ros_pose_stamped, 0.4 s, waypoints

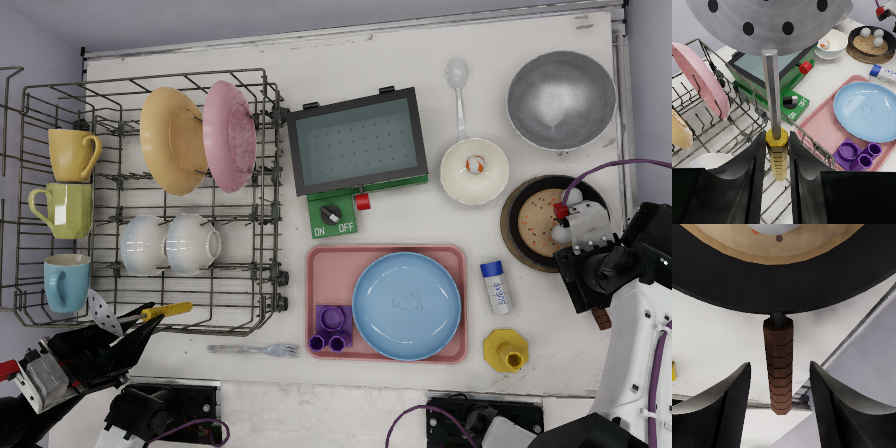R 235 -481 53, 1 -1 -100, 33 -94 1, 47. L 215 157 331, 70 -70 -13, -71 -71 -1, 16. Camera 288 -206 876, 8 19 -98, 0 -98 -19
right_pose: {position: {x: 0.2345, y: -0.4805, z: 0.0530}, orientation: {x: 0.986, y: 0.167, z: 0.003, w: 0.005}}
right_gripper: {position: 0.0467}
left_pose: {position: {x: 0.2146, y: 0.1574, z: 0.3314}, orientation: {x: 0.694, y: -0.289, z: 0.610, w: 0.250}}
left_gripper: {position: 0.0160}

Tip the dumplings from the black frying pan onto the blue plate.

right_pose: {position: {x: 0.2345, y: -0.4809, z: 0.0261}, orientation: {x: 0.986, y: 0.167, z: -0.001, w: 0.005}}
right_gripper: {position: 0.0461}
left_pose: {position: {x: 0.2146, y: 0.1574, z: 0.3316}, orientation: {x: 0.694, y: -0.289, z: 0.611, w: 0.250}}
left_gripper: {position: 0.0000}
